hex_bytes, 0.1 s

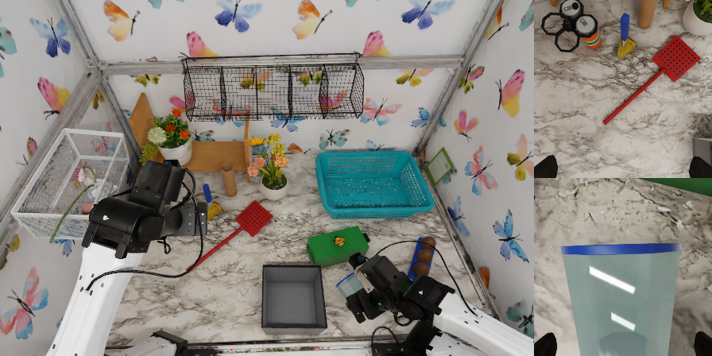R 254 834 281, -19 92 33, 88 2 47, 92. L -198 560 363, -1 82 58, 100 1 2, 92. Camera 886, -1 76 65, 100 1 0

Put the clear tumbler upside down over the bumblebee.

80F8058277F780E7F9000800800800800800800000
